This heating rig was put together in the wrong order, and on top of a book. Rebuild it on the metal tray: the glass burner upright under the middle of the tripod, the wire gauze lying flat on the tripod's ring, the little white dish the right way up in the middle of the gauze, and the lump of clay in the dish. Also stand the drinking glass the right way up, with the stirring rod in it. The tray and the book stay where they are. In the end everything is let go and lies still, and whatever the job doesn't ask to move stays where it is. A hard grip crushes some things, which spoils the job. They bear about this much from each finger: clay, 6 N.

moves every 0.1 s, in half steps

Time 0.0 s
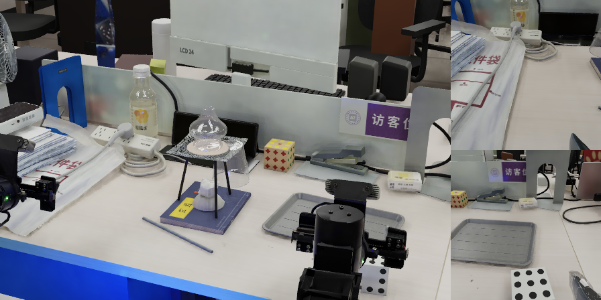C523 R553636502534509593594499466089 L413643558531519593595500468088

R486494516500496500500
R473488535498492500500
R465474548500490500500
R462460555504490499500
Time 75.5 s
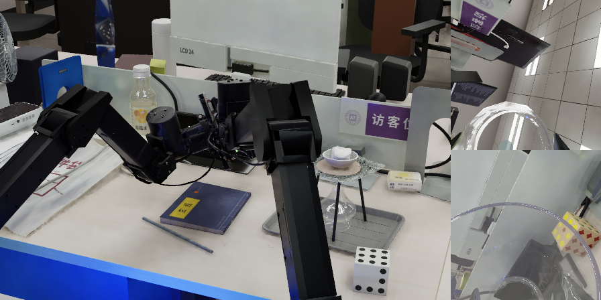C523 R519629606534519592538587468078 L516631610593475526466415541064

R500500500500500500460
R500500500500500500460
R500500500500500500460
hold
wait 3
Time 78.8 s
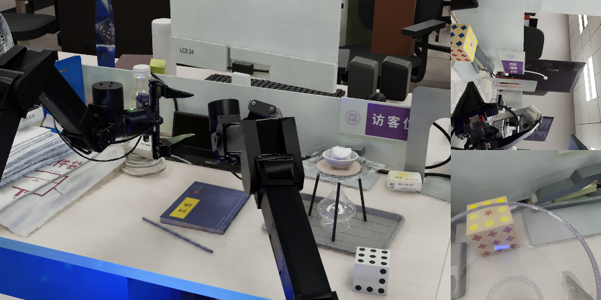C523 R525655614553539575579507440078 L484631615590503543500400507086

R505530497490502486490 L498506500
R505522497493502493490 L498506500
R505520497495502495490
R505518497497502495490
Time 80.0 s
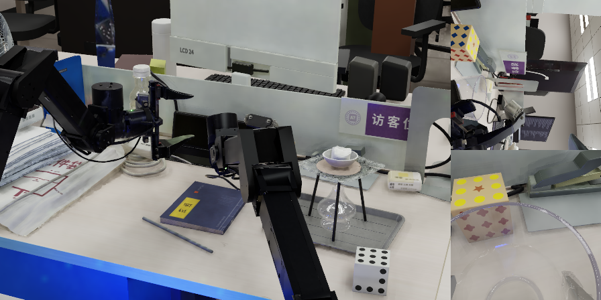C523 R525662614555541573580500440078 L484632615590503543500400507086

R505502497
R505502497
R503502496
R503502496
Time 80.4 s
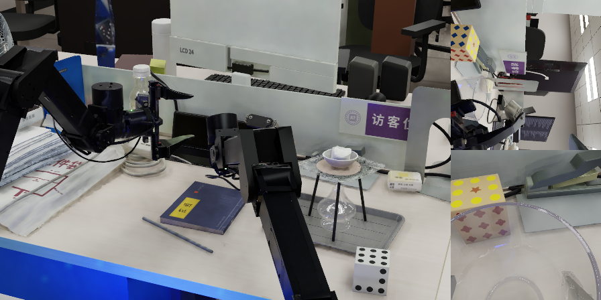C523 R526662614556540572579500439078 L484632615590503543500400507086

hold
hold
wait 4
R498502500500498500514
R500502500500498500511
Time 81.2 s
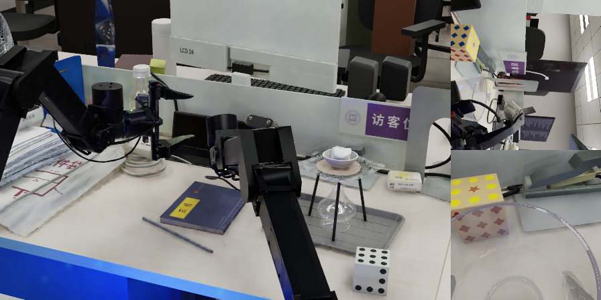C523 R526663613557540572579499439082 L484632615590503543500400507086

R500500500500498500509
R497494504
R497494504
R497494504
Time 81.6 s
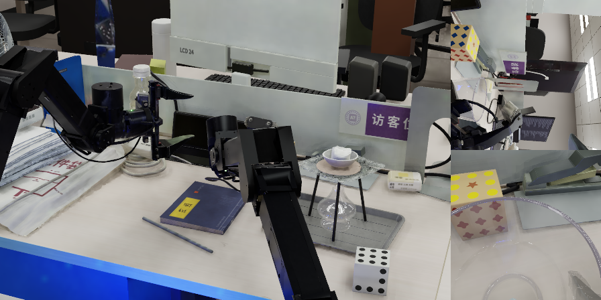C523 R526663613556540572579499439087 L484632615590503543500400507086

R500496502
R489488488
R479482473
R464476457500498500500
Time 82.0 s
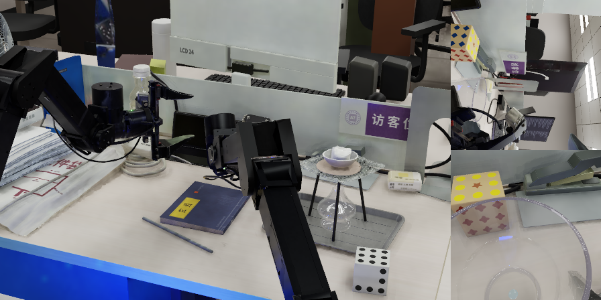C523 R523661610555541573580499440087 L484632615590503543500400507086

R455472447498498500500
R469480461
R473490462494492499500
R472500454488484498500
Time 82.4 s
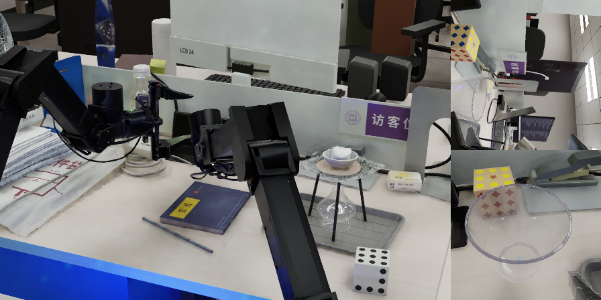C523 R517657601552543574583497444087 L484632615590503543500400507086

R460500456482472498500
R451500463480464497500
R455508463478462497500
R459514462476460497500
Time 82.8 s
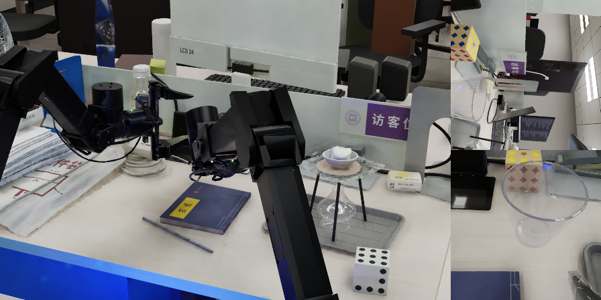C523 R509655594536551578593491464087 L484632615590503543500400507086

R457514460474460496500
R455514458474460496500
R456516456474460496500
R456518456473460494500
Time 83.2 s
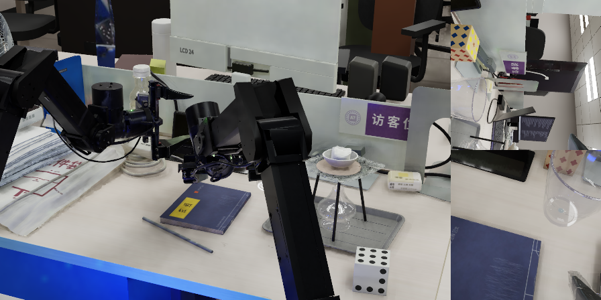C523 R501656587517562577598486489087 L484632615590503543500400507086

R456518456473460494500
R456518454472460496500
R458518452472460496500
R458518450472458496500
